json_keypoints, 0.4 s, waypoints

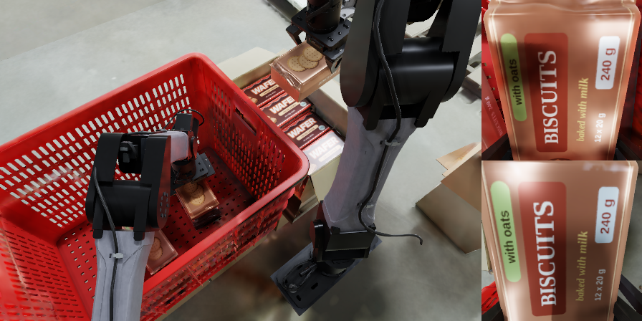R 298 -428 467, -1 -20 -98, -100 -4 2, 77. L 391 -108 126, 15 -2 -99, -12 -99 0, 91. Camera -6 2 911, 40 -30 -87, -60 -80 0
{"right": {"points": [299.0, -403.4, 584.7, 346.4, -425.8, 466.5, 249.7, -429.6, 468.0]}, "left": {"points": [373.5, -105.7, 244.6, 384.2, -162.8, 125.9, 397.8, -53.0, 125.8]}}

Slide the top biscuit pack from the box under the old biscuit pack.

{"right": {"points": [299.0, -403.5, 584.8, 343.9, -425.9, 466.5, 252.2, -429.5, 468.0]}, "left": {"points": [375.6, -107.6, 282.5, 384.3, -164.0, 163.1, 397.8, -52.9, 164.0]}}
